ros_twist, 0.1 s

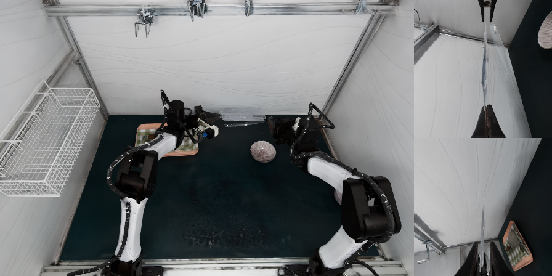R 501 -203 234, 90 40 -19, -21 -1 -98, 15. L 540 9 225, 34 -94 -5, -21 -2 -98, 1. Camera -129 61 886, 64 -1 -77, -1 -100 0

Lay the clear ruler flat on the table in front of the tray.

right_twist: {linear: {x: -0.001, y: 0.016, z: 0.007}, angular: {x: 0.00, y: 0.00, z: 0.00}}
right_gripper: {position: 0.016}
left_twist: {linear: {x: 0.000, y: 0.000, z: 0.000}, angular: {x: 0.00, y: 0.00, z: 0.00}}
left_gripper: {position: 0.000}
